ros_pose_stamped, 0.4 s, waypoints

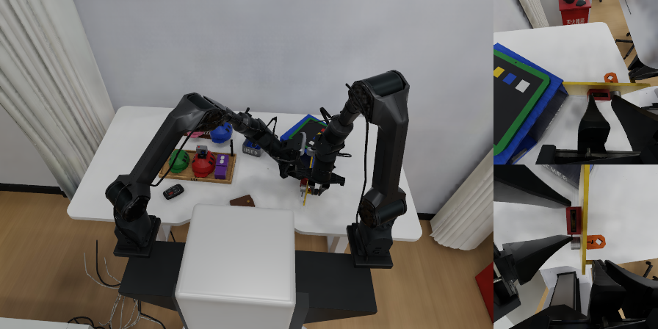R 201 -200 111, 1 1 -100, -21 -98 -1, 14. L 279 -154 109, -12 -69 -71, -99 17 0, 35. Camera -478 -11 983, 67 3 -74, 5 -100 0
right_pose: {position: {x: 0.2013, y: -0.1997, z: 0.1115}, orientation: {x: -0.995, y: 0.103, z: -0.005, w: 0.007}}
right_gripper: {position: 0.0141}
left_pose: {position: {x: 0.2795, y: -0.1536, z: 0.1087}, orientation: {x: 0.597, y: -0.707, z: 0.244, w: 0.291}}
left_gripper: {position: 0.0355}

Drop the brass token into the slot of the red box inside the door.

right_pose: {position: {x: 0.2013, y: -0.1997, z: 0.1115}, orientation: {x: -0.995, y: 0.102, z: -0.004, w: 0.006}}
right_gripper: {position: 0.0073}
left_pose: {position: {x: 0.2951, y: -0.1200, z: 0.1291}, orientation: {x: 0.693, y: -0.637, z: 0.227, w: 0.249}}
left_gripper: {position: 0.0358}
